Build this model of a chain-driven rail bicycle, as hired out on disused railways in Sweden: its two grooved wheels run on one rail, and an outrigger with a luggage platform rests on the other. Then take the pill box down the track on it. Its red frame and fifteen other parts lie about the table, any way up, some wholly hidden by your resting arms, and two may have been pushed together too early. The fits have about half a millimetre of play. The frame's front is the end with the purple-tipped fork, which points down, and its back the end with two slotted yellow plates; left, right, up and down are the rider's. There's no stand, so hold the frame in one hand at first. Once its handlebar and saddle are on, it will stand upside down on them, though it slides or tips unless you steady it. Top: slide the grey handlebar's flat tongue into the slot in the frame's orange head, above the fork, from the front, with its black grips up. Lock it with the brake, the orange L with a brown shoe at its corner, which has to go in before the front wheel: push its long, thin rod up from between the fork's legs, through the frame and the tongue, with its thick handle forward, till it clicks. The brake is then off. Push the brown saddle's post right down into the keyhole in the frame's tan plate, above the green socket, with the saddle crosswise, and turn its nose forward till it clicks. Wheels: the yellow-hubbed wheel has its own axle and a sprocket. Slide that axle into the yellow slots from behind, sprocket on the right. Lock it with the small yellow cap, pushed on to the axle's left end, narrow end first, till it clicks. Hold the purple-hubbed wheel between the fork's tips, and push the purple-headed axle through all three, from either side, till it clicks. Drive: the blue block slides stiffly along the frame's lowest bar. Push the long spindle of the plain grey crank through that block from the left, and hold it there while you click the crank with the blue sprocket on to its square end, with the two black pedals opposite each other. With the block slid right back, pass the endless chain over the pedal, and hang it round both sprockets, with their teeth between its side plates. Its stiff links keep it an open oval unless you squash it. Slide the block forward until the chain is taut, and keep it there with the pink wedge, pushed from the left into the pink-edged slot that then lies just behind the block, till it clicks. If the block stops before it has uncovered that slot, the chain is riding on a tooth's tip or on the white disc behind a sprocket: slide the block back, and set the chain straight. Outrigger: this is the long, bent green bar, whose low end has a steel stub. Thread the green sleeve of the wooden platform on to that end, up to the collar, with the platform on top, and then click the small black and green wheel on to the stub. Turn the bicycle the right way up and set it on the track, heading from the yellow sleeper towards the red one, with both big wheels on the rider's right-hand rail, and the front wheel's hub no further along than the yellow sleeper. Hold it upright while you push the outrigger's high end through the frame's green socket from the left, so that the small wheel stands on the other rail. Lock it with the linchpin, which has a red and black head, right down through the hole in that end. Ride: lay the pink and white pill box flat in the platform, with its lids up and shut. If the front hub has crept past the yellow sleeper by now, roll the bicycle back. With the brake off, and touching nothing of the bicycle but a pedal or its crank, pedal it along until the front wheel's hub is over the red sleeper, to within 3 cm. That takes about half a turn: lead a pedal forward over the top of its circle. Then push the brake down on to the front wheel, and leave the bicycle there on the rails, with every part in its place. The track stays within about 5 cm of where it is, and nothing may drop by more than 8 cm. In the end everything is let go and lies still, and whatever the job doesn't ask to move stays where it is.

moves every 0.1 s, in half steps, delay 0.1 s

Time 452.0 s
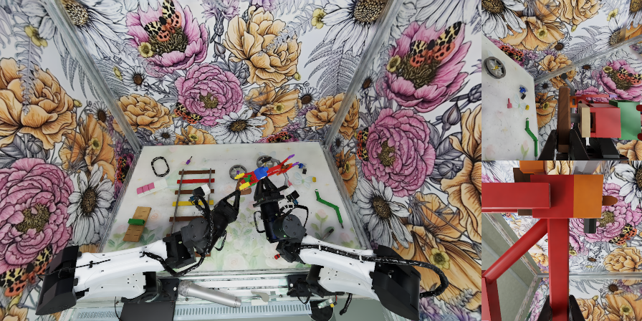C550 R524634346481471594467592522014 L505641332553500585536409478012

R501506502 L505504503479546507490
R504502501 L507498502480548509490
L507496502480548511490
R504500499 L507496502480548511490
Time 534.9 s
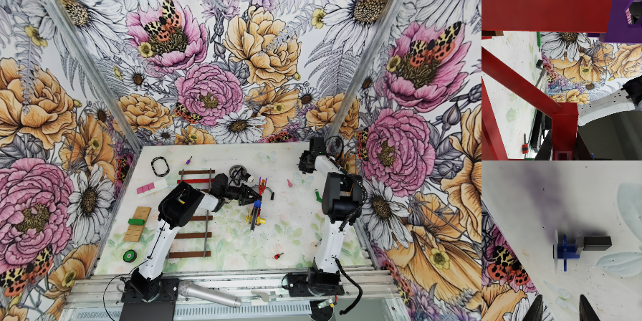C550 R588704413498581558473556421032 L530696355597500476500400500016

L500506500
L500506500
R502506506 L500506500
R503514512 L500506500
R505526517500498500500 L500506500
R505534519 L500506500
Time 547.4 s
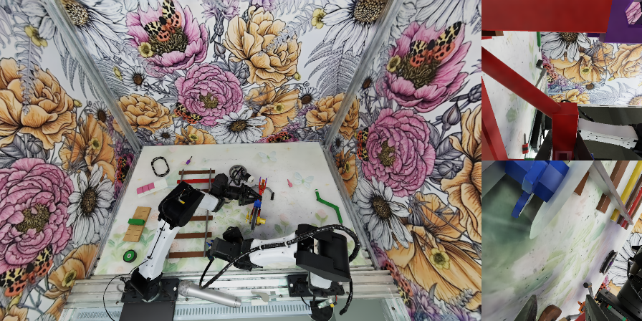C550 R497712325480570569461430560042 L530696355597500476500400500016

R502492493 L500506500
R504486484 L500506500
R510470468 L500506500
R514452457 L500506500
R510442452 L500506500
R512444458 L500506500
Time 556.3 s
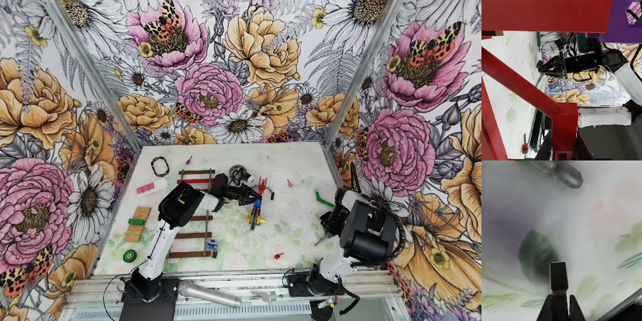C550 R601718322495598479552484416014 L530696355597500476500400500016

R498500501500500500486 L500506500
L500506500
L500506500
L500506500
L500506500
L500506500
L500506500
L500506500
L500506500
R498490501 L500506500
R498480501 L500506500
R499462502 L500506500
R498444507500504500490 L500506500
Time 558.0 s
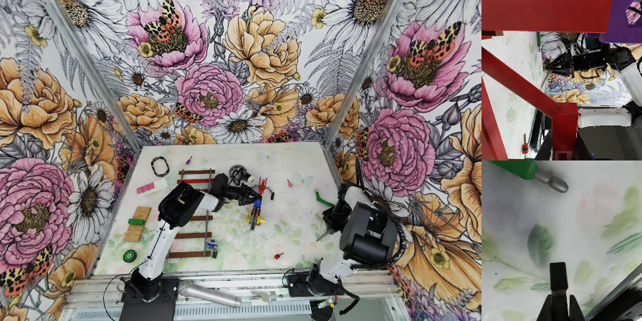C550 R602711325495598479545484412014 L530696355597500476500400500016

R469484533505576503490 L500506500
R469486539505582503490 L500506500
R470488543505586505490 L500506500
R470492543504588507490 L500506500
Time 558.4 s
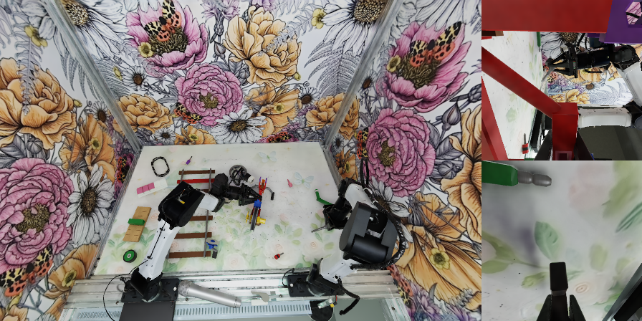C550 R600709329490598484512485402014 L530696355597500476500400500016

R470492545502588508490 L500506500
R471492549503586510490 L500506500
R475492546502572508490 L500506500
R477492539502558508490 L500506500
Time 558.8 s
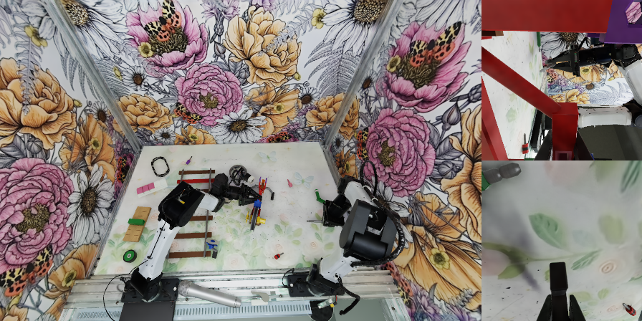C550 R597709333483598489472485405014 L530696355597500476500400500016

R483492529503538505490 L500506500
R487492522503524505490 L500506500
R490494517505512505490 L500506500
R492494517505506505490 L500506500
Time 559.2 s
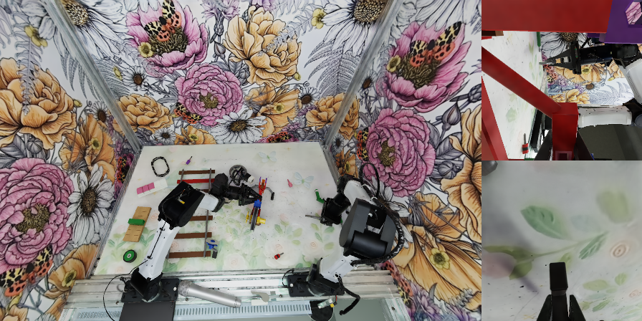C550 R596709335481598492455484412014 L530696355597500476500400500016

R492494517505504505490 L500506500
R493494514505502503490 L500506500
R495494512 L500506500
R496496507 L500506500
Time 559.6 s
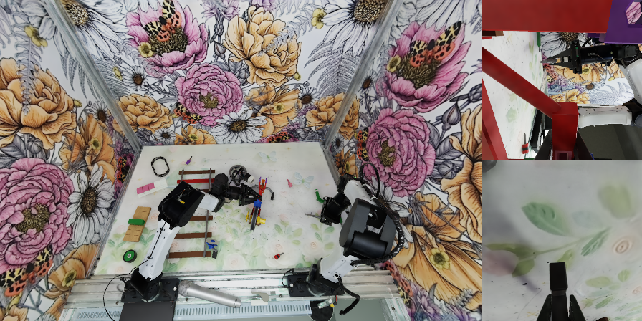C550 R595708337480598493453484413014 L530696355597500476500400500016

R497498505 L500506500
L500506500
L500506500
L500506500
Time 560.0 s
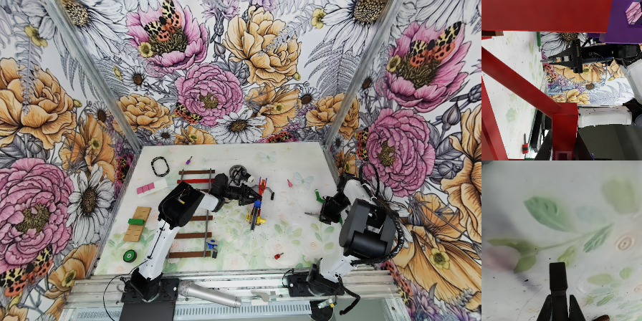C550 R595708337479598494453485413014 L530696355597500476500400500016

L500506500
R498508501502498499490 L500506500
R497516503505496497490 L500506500
R495530503509494496490 L500506500
R493538498509494494490 L500506500
R495536497511494493490 L500506500
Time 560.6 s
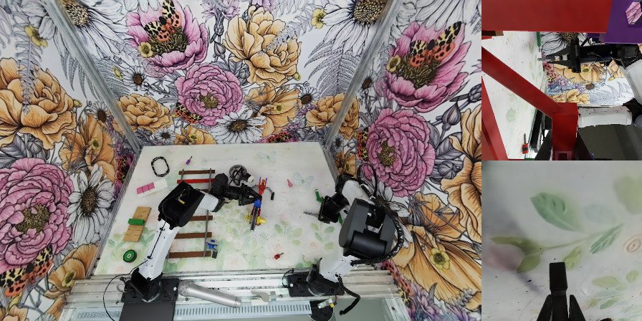C550 R594711338481598496455488412014 L530696355597500476500400500016

R499522502511494493490 L500506500
R501516504511496495490 L500506500
R503514503509496496490 L500506500
R501516498507498496490 L500506500
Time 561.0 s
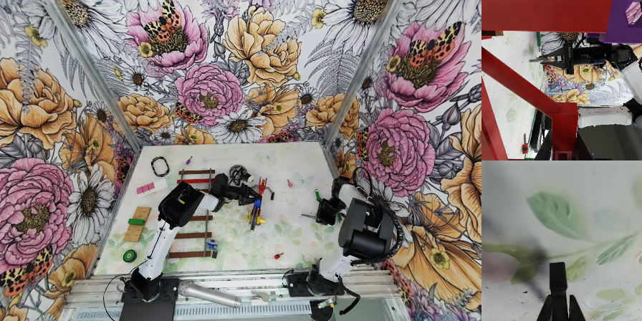C550 R593715339482598499456491411014 L530696355597500476500400500016

R501514496505498497490 L500506500
R501514496505498497490 L500506500
R501514496 L500506500
R500510494 L500506500
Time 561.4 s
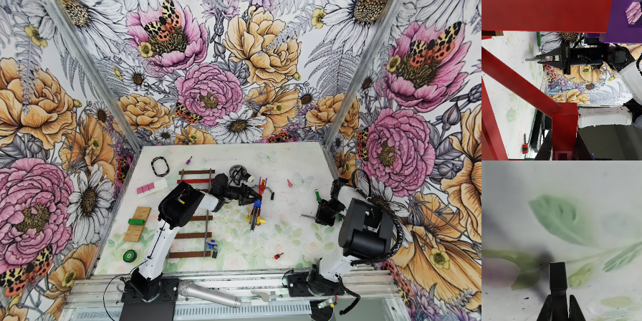C550 R594717339483599501456493410014 L530696355597500476500400500016

R498508492 L500506500
R498504492 L500506500
R497504490 L500506500
R499504490 L500506500
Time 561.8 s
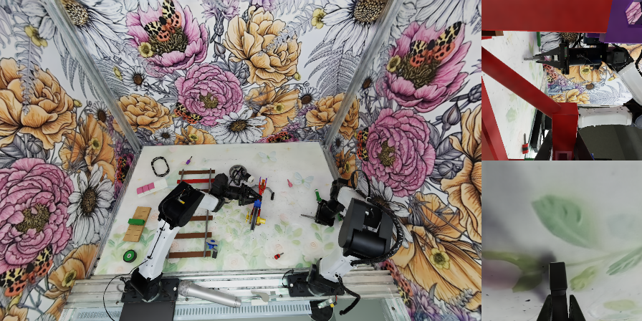C550 R594718340483599502456495410014 L530696355597500476500400500016

R499504490 L500506500
R500502492 L500506500
R501498496 L500506500
R501498496 L500506500
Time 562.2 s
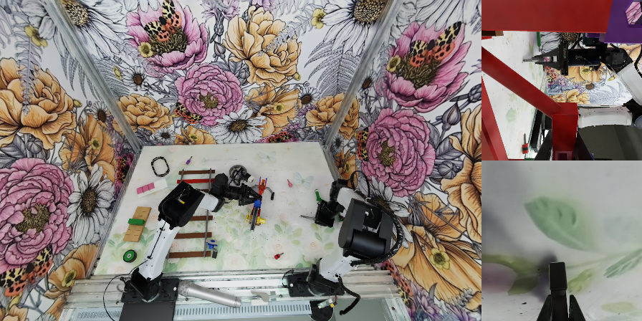C550 R593718339483599502456494410014 L530696355597500476500400500016

L500506500
L500506500
L500506500
L500506500
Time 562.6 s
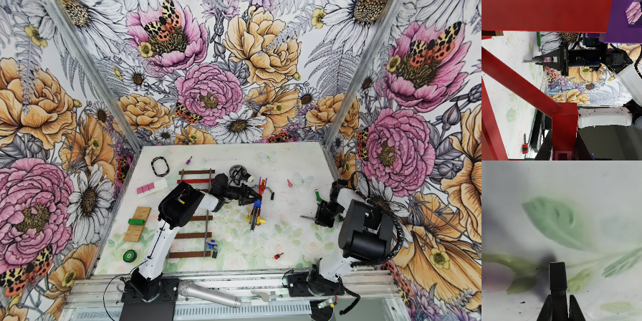C550 R593718338483599502456495410014 L530696355597500476500400500016

R502500499500500500532 L500506500
R500500500500502500532 L500506500
R500500500500502500524 L500506500
L500506500
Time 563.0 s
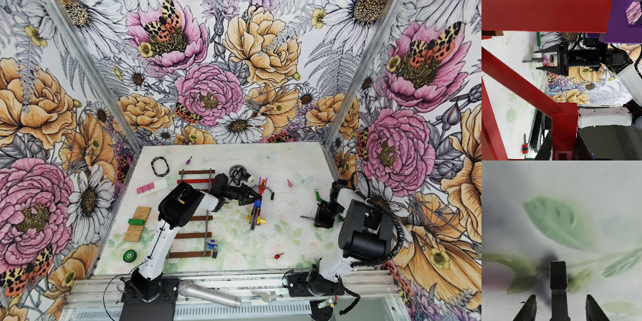C550 R593718339483599502457495410044 L530696355597500476500400500016

L500506500
L500506500
R502492499 L500506500
R504480499 L500506500
R508458498 L500506500
R510438499 L500506500
R513426503500496500500 L500506500
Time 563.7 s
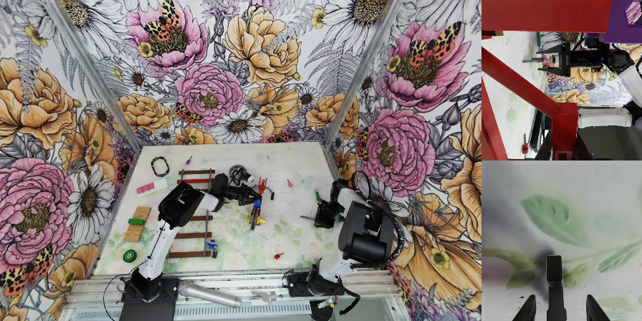C550 R593715338483599503457495410044 L530696355597500476500400500016

R514426498500492500500 L500506500
R510444491498476499500 L500506500
R507458488498460499500 L500506500
R503474489498444499500 L500506500
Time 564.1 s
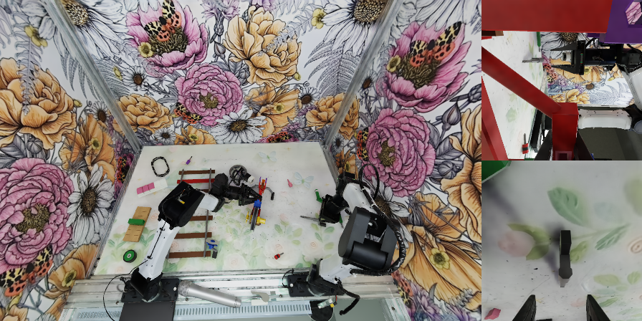C550 R595706339484599504462498408044 L530696355597500476500400500016

R504482493501432496500 L500506500
R503486497503424495500 L500506500
R504490499503420495500 L500506500
R505490503503416497500 L500506500
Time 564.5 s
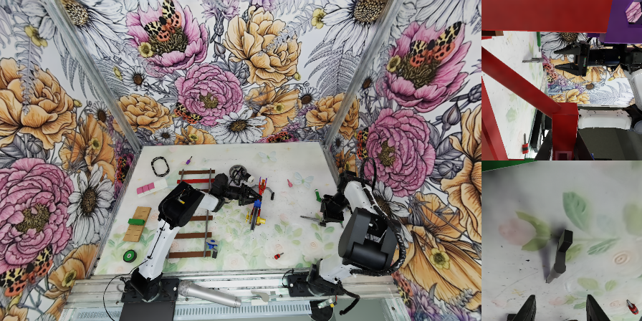C550 R595703338485599500490499400044 L530696355597500476500400500016

R503490503503414497500 L500506500
R501494504501412498495 L500506500
R501496504501412498495 L500506500
R501496504500410500495 L500506500
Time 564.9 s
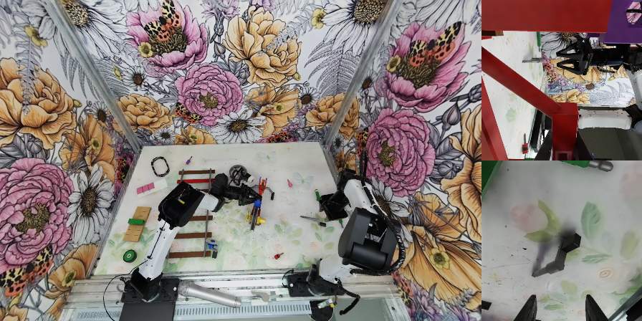C550 R596702338488599498529502404041 L530696355597500476500400500016

R502496506500410500500 L500506500
R502494506500408500500 L500506500
R499496504501406502500 L500506500
R501494504499404502500 L500506500
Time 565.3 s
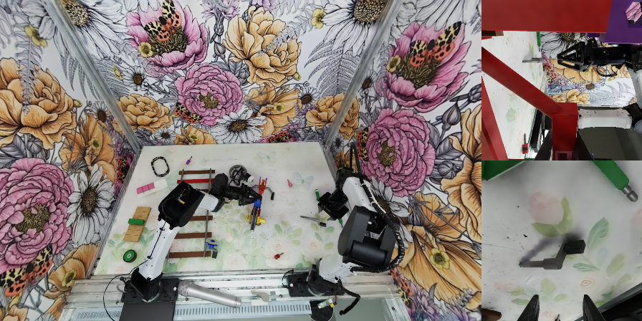C550 R596701338490599495566503425038 L530696355597500476500400500016

R501494504499404502500 L500506500
R500494506499402502500 L500506500
R499494504497400505500 L498506501
R499494504497398505494 L500506500
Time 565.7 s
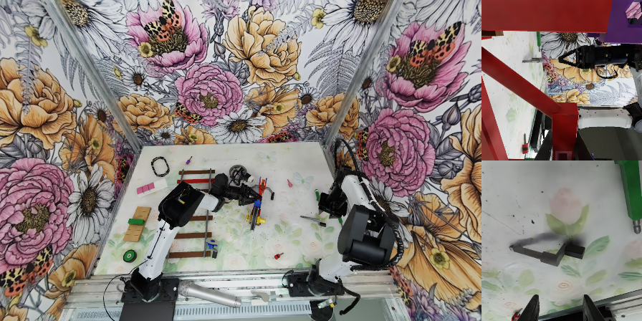C550 R596700338493599492592503461038 L530696355597500476500400500016

R499496504495398505494 L500506500
R499496504496398507500 L500506500
R499494504494398508500 L500506500
R499496504492400508500 L500506500
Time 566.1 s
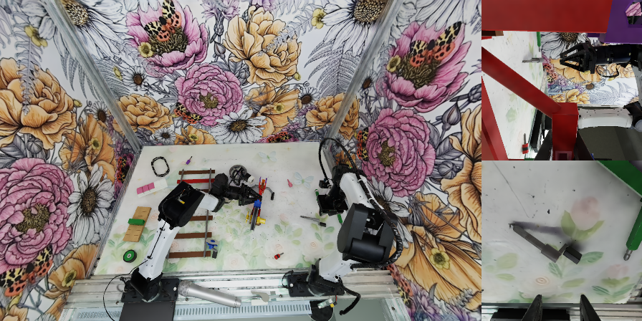C550 R596699338496599489600505507033 L530696355597500476500400500016

R499498502492400508500 L500506500
R497508503490400511500 L498506501
R499518502490400511500 L500506500
R497526503490404511500 L500506500
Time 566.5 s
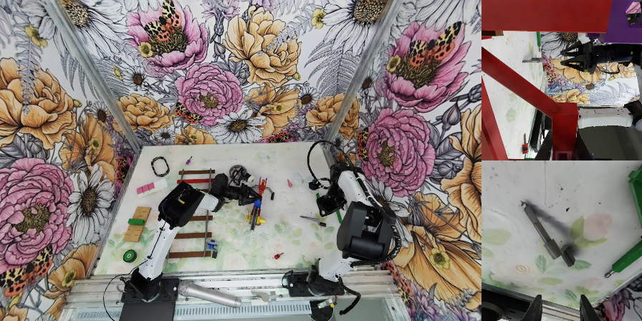C550 R596699339499599486586508551033 L530696355597500476500400500016

R497532505490408511500 L500506500
R497532503492426508500 L500506500
R498532499490442509500 L500506500
R498522499491462506500 L500506500
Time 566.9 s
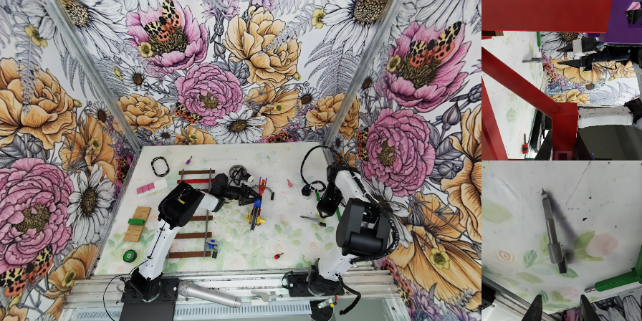C550 R596702339502599484559511580033 L530696355597500476500400500016

R498516499493476506500 L500506500
R495514497493486504500 L500506500
R495514497493492504500 L500506500
R495512495493494504500 L500506500
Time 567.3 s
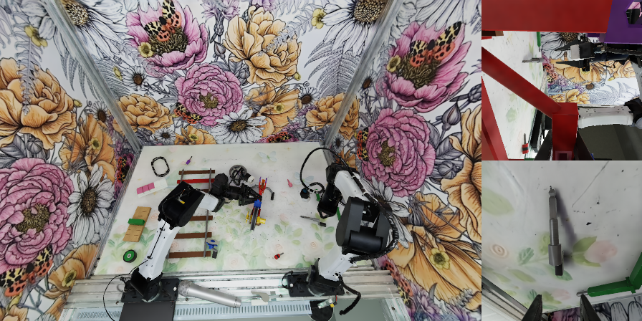C550 R596702340503599484549512586033 L530696355597500476500400500016

R495512495493496504500 L500506500
R495510495495496503500 L500506500
R495506495 L500506500
R495502497 L500506500
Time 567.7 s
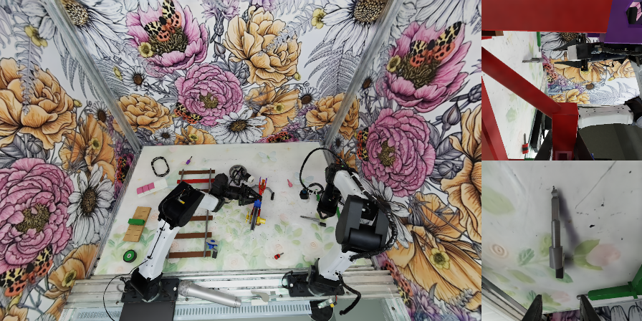C550 R596704340502598482547514587033 L530696355597500476500400500016

R497502497 L500506500
L500506500
L500506500
L500506500
L500506500
L500506500
R494508500498502501500 L500506500
R489518499 L500506500
R481530499496506501500 L498506501
R480536501498508501500 L500506500
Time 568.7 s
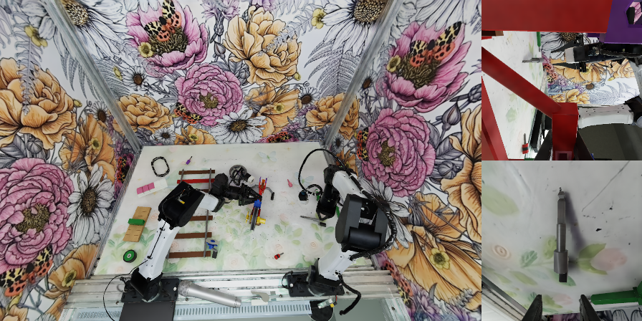C550 R595706338502598480546517587033 L530696355597500476500400500016

R481532507500510500500 L500506500
R487528507504508501500 L500506500
R492524510506508500500 L500506500
R496522507506508500500 L500506500
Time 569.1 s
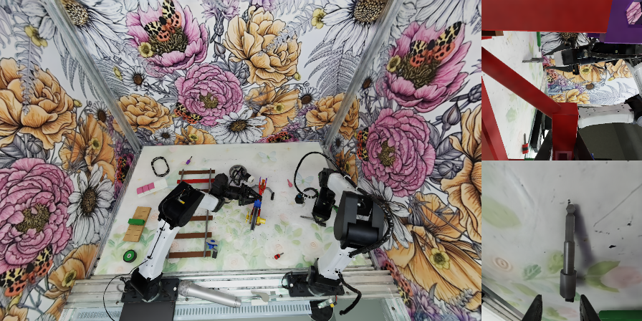C550 R593711337502597477547519586033 L530696355597500476500400500016

R496520509504506501500 L500506500
R496514509504506501500 L500506500
R496514509504506501500 L500506500
R496514507504506501500 L500506500
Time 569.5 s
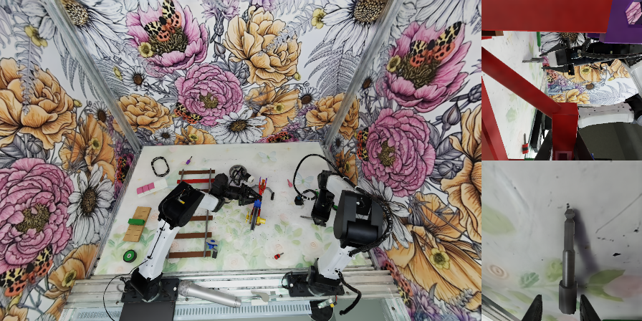C550 R593714337502597477548519586033 L530696355597500476500400500016

R495514505504504501500 L498506501
R496510507504504501500 L500506500
R496504507504504501500 L500506500
R496502509504504501492 L500506500
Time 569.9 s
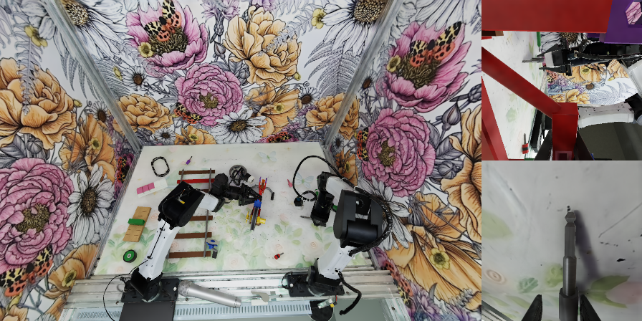C550 R592716337502597478548519586033 L530696355597500476500400500016

R498500507502504501492 L500506500
R498500507 L500506500
R497500505 L500506500
R497500505 L500506500
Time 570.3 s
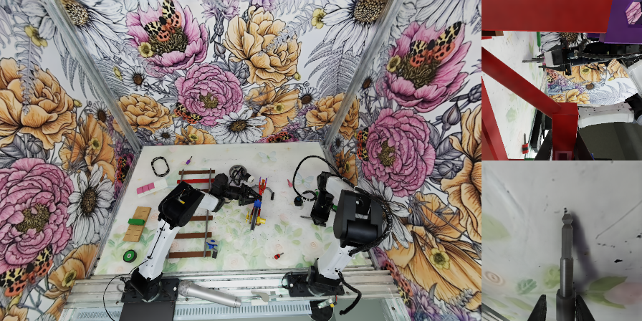C550 R592716337501598478548518586026 L530696355597500476500400500016

R499498504 L500506500
R499498504502502499474 L500506500
R501498504502500499474 L500506500
R501498504502500499485 L500506500
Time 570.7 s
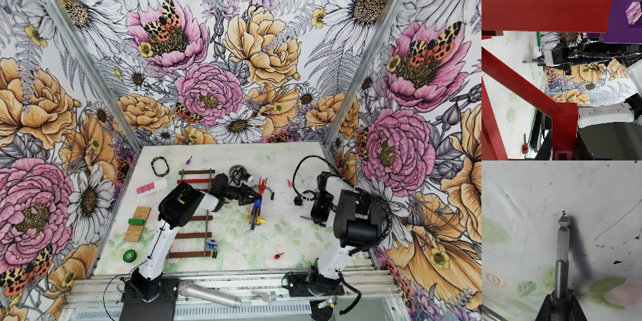C550 R592716337501598479549518585016 L530696355597500476500400500016

R501498504502500499485 L500506500
R501498504502500499485 L500506500
L500506500
L500506500
L500506500
L500506500
L500506500
L498506501
L500506500
L500506500
L500506500
R501488502 L500506500
R501480502 L500506500
R494458502501498502490 L500506500
R487440497501498504490 L500506500
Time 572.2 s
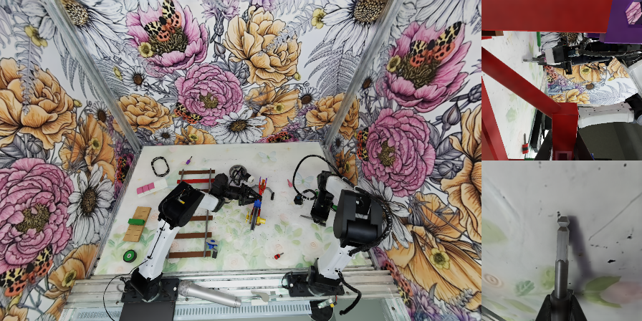C550 R592715339501598480549517585016 L530696355597500476500400500016

R450430492503492512490 L500506500
R416428487505486519490 L500506500
R377434480506480530490 L500506500
R359440481507480535490 L500506500
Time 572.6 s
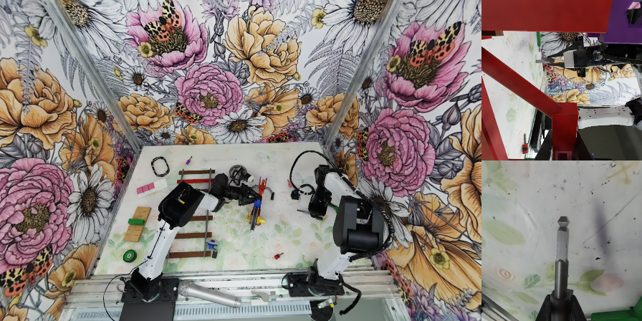C550 R585706341498599486543513589016 L530696355597500476500400500016

R355444484508482539490 L500506500
R359446489510484539490 L500506500
R378450492509488535490 L500506500
R393456493508490531490 L500506500
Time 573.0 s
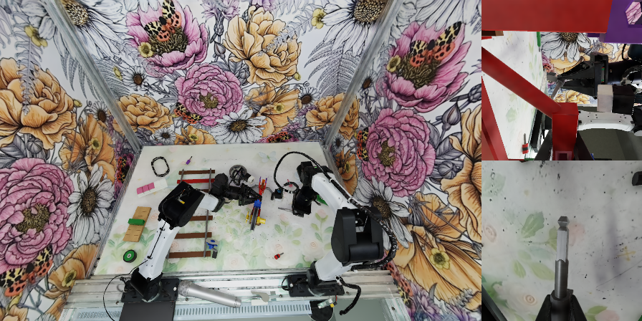C550 R562699341483598491528513595016 L530696355597500476500400500016

R424464495506494523490 L498506501
R446472498505498519490 L500506500
R469480502504502514490 L500506500
R482484503503502510490 L500506500
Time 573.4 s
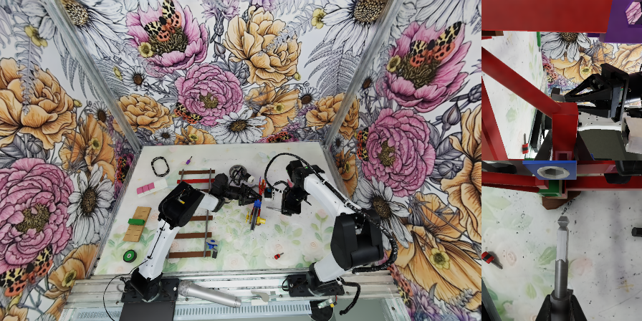C550 R551695340474596492521514597016 L530696355597500476500400500016

R488486503504502507490 L500506500
R490486503503502505490 L500506500
R492488502503502505490 L498506501
R492488502503500505490 L500506500
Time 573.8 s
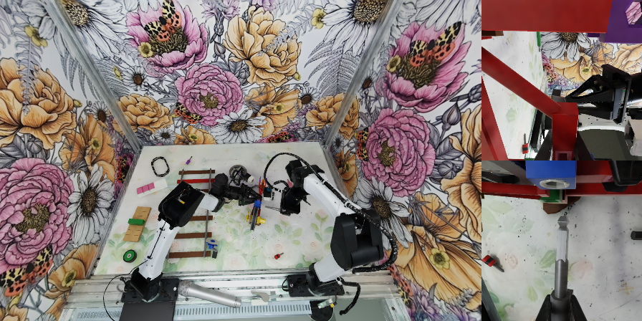C550 R550695340473596492522514597016 L530696355597500476500400500016

R494488502503500505490 L500506500
R496490501 L498506501
R498494501 L500506500
L500506500
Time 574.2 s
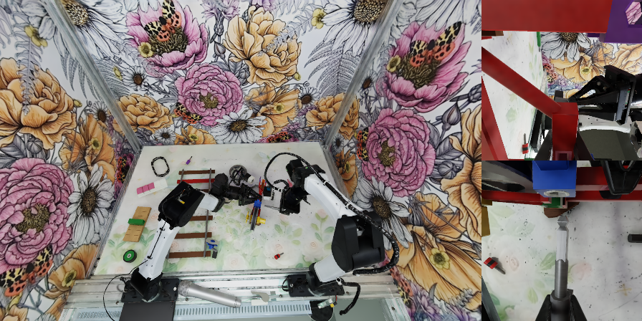C550 R549693340471595494522513597016 L530696355597500476500400500016

L500506500
L500506500
L500506500
R501502498 L500506500
R501502496501498502490 L500506500
R500502494 L498506501
R500502494 L500506500
R497504495 L500506500
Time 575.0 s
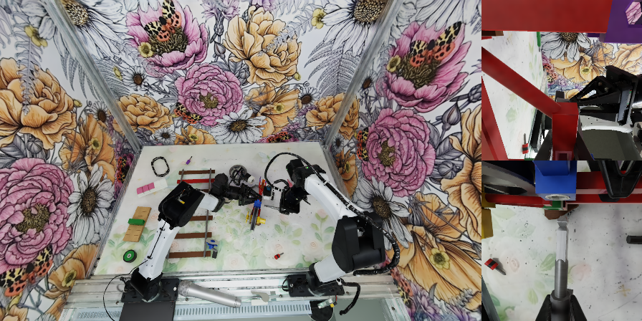C550 R549693340470595494522512597016 L530696355597500476500400500016

R493506496 L500506500
R489506497 L500506500
R485506498 L500506500
R487506499 L500506500
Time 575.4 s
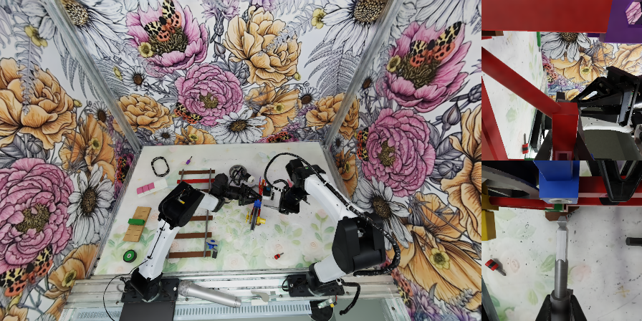C550 R548692340470595495521512597016 L530696355597500476500400500016

R492506500 L500506500
R496506501 L500506500
R496506501 L500506500
R496506501 L498506501
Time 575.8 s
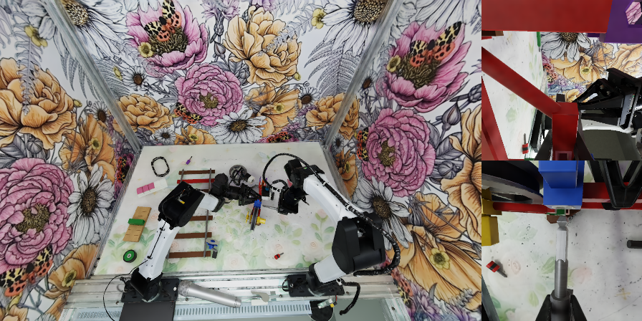C550 R547692340470595495521512597016 L530696355597500476500400500016

R496506501 L500506500
R498506501 L500506500
R499506498 L498506501
R499506498 L500506500
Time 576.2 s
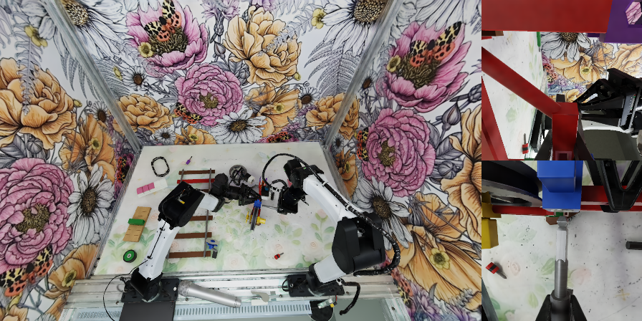C550 R547692340470595495521512597016 L530696355597500476500400500016

R499506498 L500506500
R501504498 L500506500
R501504498 L500506500
L500506500
